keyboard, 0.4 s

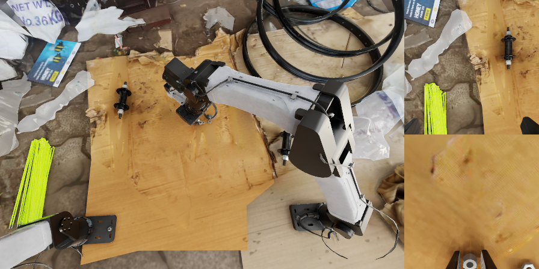R -37 533 270, -17 98 13, 66 1 75, 21. L -412 240 178, -4 87 49, 100 1 6, 95. Camera 547, 1 94 35, 100 -1 0

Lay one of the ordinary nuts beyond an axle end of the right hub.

R> x3
